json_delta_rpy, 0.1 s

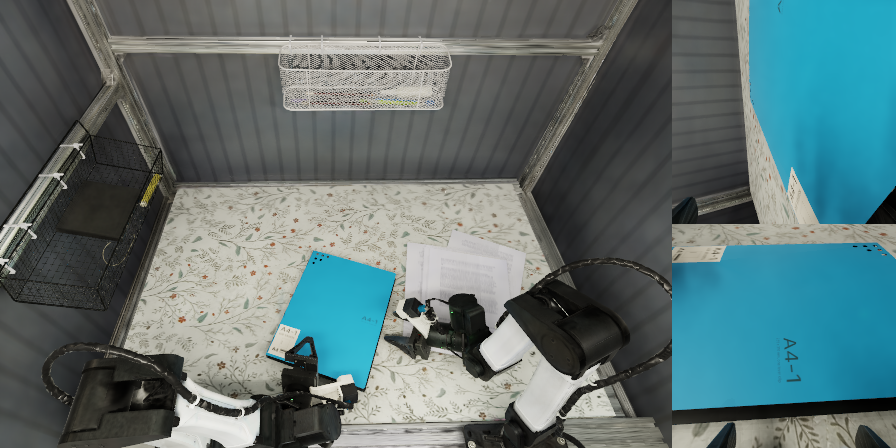R 243 -87 34, 37 83 -41, 91 -41 -1, 65. L 164 112 66, 91 -19 -36, -36 2 -93, 95. Camera -120 61 880, 63 -2 -78, -2 -100 0

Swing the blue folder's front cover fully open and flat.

{"right": {"grip": 0.67}, "left": {"position": {"x": 0.6, "y": 1.0, "z": 3.1}, "rotation": {"roll": -1.8, "pitch": 0.9, "yaw": 0.3}, "grip": 0.93}}
